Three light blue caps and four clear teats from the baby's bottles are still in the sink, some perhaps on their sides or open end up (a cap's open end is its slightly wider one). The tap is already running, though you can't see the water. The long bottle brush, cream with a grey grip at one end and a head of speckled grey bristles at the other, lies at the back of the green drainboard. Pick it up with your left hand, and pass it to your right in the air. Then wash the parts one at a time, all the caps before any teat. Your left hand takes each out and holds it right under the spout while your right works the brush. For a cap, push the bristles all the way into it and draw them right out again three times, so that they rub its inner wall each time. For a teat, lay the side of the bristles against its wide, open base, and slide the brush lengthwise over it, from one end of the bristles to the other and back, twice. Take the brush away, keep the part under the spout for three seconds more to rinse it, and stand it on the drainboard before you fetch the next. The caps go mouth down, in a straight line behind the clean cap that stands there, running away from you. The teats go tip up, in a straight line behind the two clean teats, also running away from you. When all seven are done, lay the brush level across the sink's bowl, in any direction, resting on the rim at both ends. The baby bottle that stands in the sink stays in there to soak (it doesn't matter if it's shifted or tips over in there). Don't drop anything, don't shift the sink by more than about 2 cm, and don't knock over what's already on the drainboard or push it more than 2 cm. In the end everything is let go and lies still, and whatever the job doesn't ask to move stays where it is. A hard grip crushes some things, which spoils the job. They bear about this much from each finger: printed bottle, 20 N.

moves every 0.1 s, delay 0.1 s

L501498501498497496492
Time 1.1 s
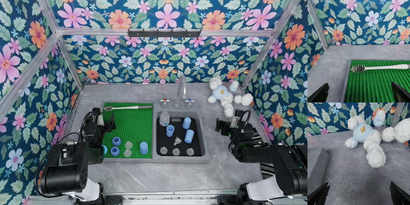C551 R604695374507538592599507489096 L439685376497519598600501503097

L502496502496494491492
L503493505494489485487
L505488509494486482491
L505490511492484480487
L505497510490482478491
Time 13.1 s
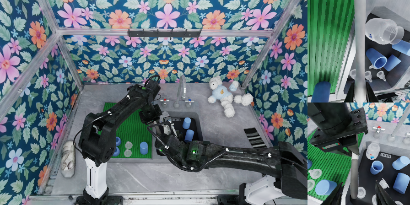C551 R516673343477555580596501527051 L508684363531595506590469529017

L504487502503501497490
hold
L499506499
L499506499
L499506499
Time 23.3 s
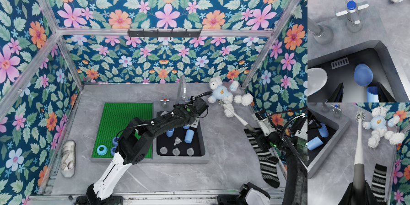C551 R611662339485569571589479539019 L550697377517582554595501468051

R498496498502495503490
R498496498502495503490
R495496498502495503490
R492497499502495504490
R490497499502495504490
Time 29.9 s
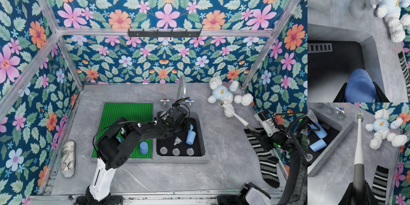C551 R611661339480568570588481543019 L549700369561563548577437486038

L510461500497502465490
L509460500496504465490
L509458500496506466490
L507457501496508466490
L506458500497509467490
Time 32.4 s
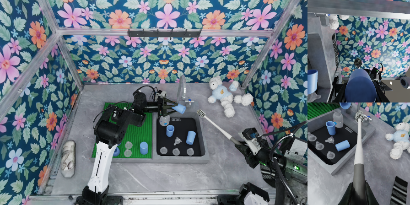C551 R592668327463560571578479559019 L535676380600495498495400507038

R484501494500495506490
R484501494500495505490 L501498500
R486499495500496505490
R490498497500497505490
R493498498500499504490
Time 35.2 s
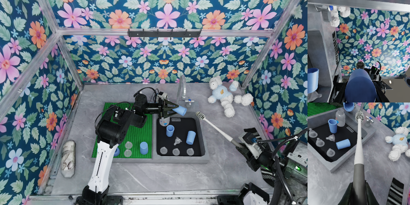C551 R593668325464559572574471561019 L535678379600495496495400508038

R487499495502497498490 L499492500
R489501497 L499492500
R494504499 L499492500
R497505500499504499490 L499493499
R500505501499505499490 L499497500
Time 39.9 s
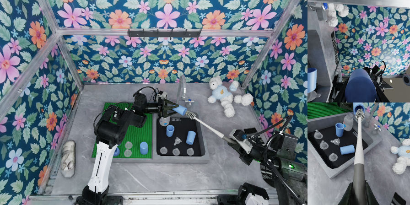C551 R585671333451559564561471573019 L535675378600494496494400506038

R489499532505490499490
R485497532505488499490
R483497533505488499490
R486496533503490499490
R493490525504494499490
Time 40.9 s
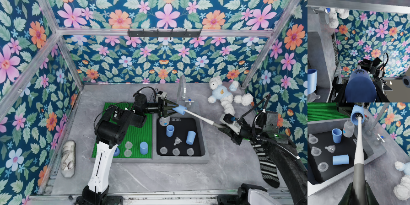C551 R582671349445559559553471579019 L535676379600494498494400507038

R514490461502510499490 L500499497
R512496457501511499490 L500500497
R507498468500508500490 L500501497
R504501467499508501490 L500501497
R502502464498509501490 L500501498
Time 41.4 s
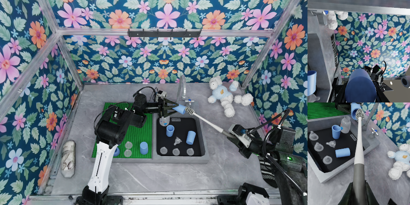C551 R587668335455556569563465569019 L535675379600494498494400506038

R501504468497508502490
R497506474495505502490
R494508495494497503490
R492508511495492503490
R489507527497487502490
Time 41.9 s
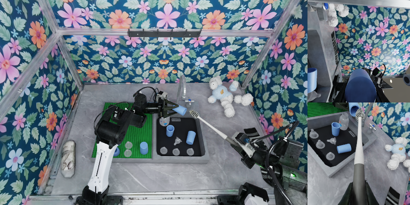C551 R588668328459557571567466566019 L535676378600494496494400506038

R485506538499484501490
R489501530502488500490 L500499502
R488497532505489499490 L500499501
R484496532506488499490 L500498501
R482495533505488499490 L500498501
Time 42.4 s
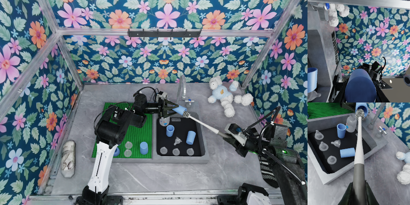C551 R583672340447559561556470577019 L535676378600494496495400507038

R485494533504490499490 L500498501
R493489526504494499490 L500498501
R500486520503497499490 L500498501
R508484509503501499490
R512483501504503499490
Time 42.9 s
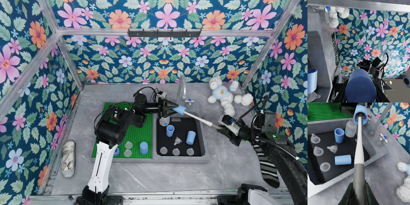C551 R580672350443559557551471581019 L535676379600494498494400507038

R514486484503506499490 L500499498
R514488471503508499490 L500499498
R513491462502510499490 L500499497
R511496458501511500490 L500501497
R508498468500508500490 L500501497
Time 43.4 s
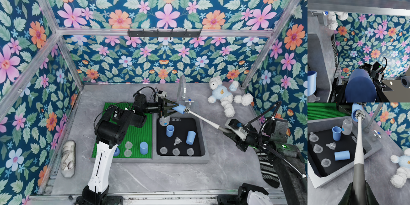C551 R586669339451558566560467573019 L535675380600493499493400506038

R505500467499508501490 L500501498
R502501464498509501490 L500501498
R500503456497512502490
R498505451496514503490
R497506463494510503490
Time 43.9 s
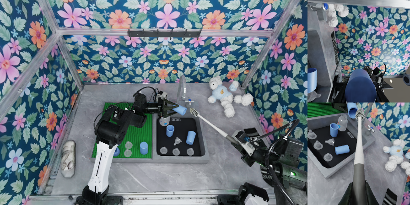C551 R589666326465554576570461560019 L535676378600494496494400506038

R508505486490509506490
R517499505489507506490
R518493510493506505490
R518488515496503503490
R520483517498502502490
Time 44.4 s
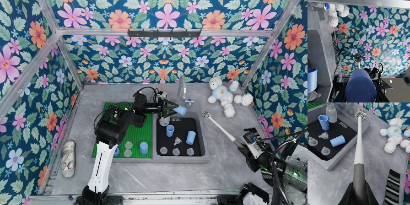C551 R596669325473563573582475552019 L535676378600494496495400507038

R524479521499504502490
R520482519500503501490
R515484517501501500490
R513483515501502500490
R514484515500503500490
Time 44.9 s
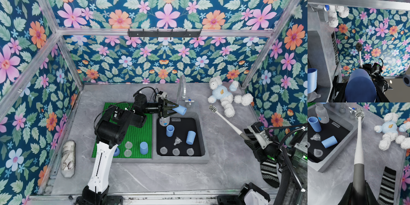C551 R604665332475565572585479548019 L535676379600494497494400507038

R513486513500503500490
R511488510500503500490
R509489508
R508489508500502499490
R508490507
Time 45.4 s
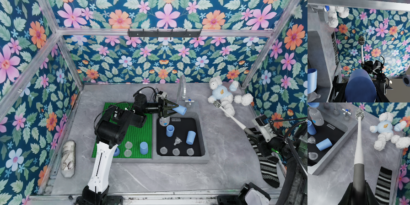C551 R608662335477566571587481546019 L535676379600494497494400507038

R509490508500502499490
R508490507500502500490
R505491505
R503492503
R502493502
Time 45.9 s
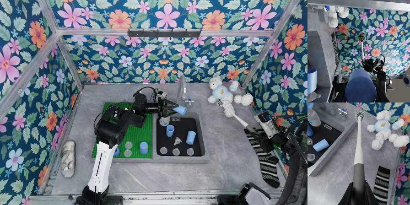C551 R610662338477567570588483544019 L535676379600494497494400507038

R501493501
R501493501
R501493501
R501494501
R500496500
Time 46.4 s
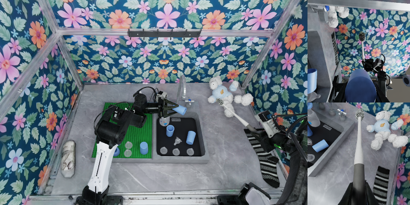C551 R611660338478567571588481544019 L535676379600494497494400507038

R500499500
hold
hold
hold
hold
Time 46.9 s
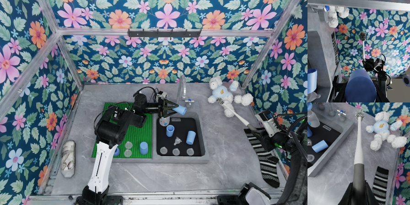C551 R611660338478567571588482544019 L535676379600494497494400507038

hold
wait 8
L495501497501499503490
L490503494502499506490
L485504490503497512490
L482505488505496516490
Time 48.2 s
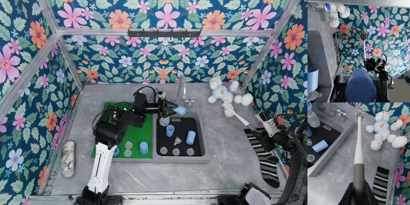C551 R611660338478567571588482544019 L534675377600498497498400504038

L478509488505495521490
L475516488505494524490
L473525486503493527490
L471532483502493529490
L470535481501493530490
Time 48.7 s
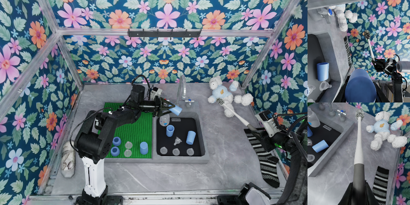C551 R611660338478567571588482544019 L527671374597522507522403491038

L469533480501493530490
L468531480502493530490
L467529480503493530490
L467529479503493529490
L468530478503493529490
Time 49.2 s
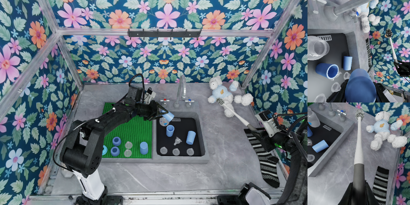C551 R611660338478567571588482544019 L515676368582553522556418487038

L468532478503493529490
L470531478503494529490
L469530479503494529490
L469529480503493529490
L469529481504493529490
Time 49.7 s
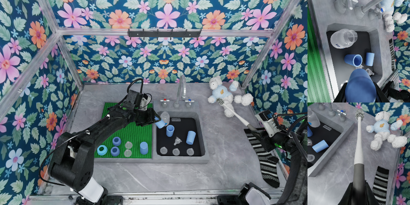C551 R611660338478567571588482544019 L507681362562572532578439486038

L469528481504492529490
L469527483504492529490
L469526484505491529490
L470524486505491529490
L471523487505491529490
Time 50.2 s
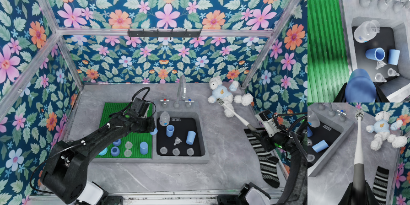C551 R611660338478567571588482544019 L500687356535584542594468487038

L474522490506490529490
L475521492506490529490
L478523494504491522490
L480525496501492515490
L482527497498493510490
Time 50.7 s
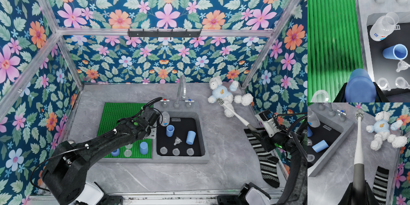C551 R611660338478567571588482544019 L496690354510585552599494490038

L488525497498495506490
L492523499498496504490
L493522498498496504490
L494520498497496503490
L494518498497496503490
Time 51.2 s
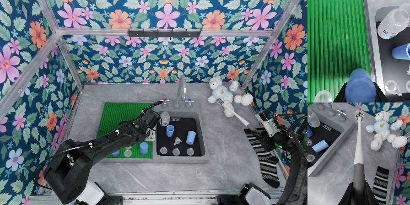C551 R611660338478567571588482544019 L495694354507585552600497491038

L493516497497497503490
L493515496497497503490
L493515496497497504490
L494515496497497504490
L494513496497497503490
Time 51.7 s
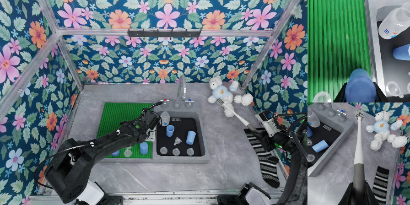C551 R611660338478567571588482544019 L494696354506586551600498493038

L495509497498498502490
L497503499
hold
hold
hold
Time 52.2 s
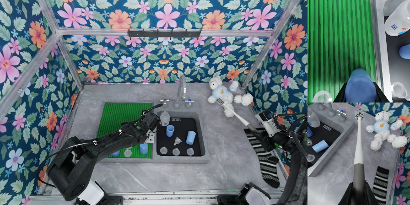C551 R611660338478567571588482544019 L493698353503586550600499494038

L500499500500500500514
L500499500500500500514
L500499500500500500511
hold
hold
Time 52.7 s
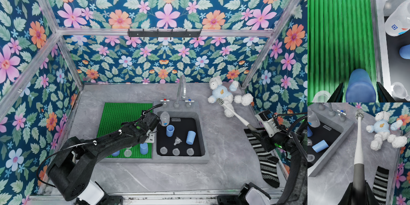C551 R611660338478567571588482544019 L493698353503586550600500495050

hold
L500486496502504500500
L500472492503507499500
L503458489506514498500
L509448487509520496500
L526460491509522496500
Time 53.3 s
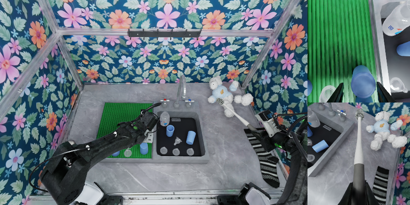C551 R611660338478567571588482544019 L492690351507584554599499488050

L541476495507523496500
L543490499504520497500
L546498504503516497500
L549500508503513495500
L555500510503511494500
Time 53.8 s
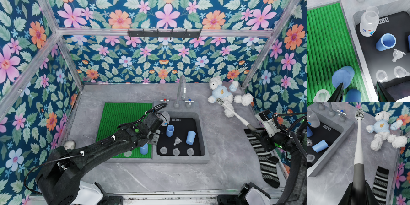C551 R611660338478567571588482544019 L504688349518582554595500468050

L543496508503508494500
L542496508503506494500
L544498507502504493500
L551502508502504494500
L553505506501501494500
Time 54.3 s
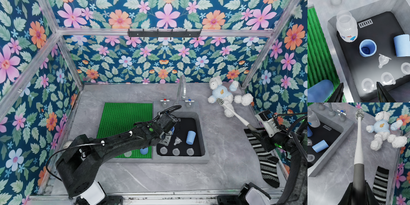C551 R611660338478567571588482544019 L519692351524582552592498461050

L551504506501499495500
L546502506501497495500
L545503505501496495500
L543505503500496495500
L540506501500496496500
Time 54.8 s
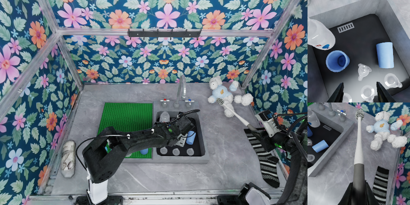C551 R611660338478567571588482544019 L537697352525582551592496462050

L527504500500497497500
L521504499500498497500
L517504499500498497500
L520505499500499497500
L520505498500499497500
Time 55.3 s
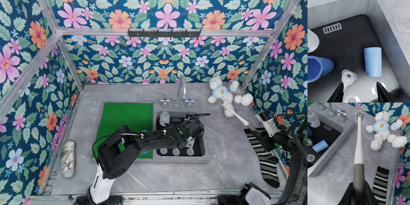C551 R611660338478567571588482544019 L545701351525583551593494464050

L519502499500499497500
L517500500500499497500
L515499500500500497500
L514500499
L513502499
